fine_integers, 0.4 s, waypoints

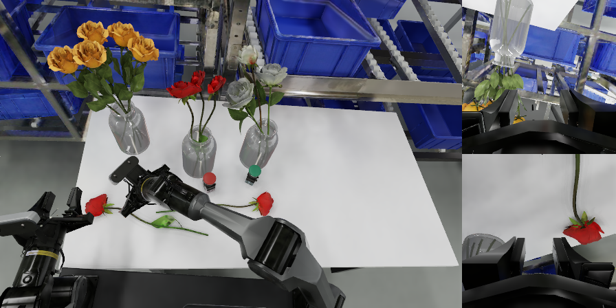R 260 191 100, 27 46 -85, -86 52 0, 31. L 189 325 210, 96 13 -24, -18 96 -22, 48. Camera -2 15 845, 48 -9 -88, 5 -99 13
26042,19113,9993,-12914,22908,3769,3108,18923,32454,21037,-3246,17833,-639,4774

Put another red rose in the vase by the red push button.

21324,20655,6128,-16290,23717,2356,3006,18923,32452,21054,-3262,17809,-652,4828
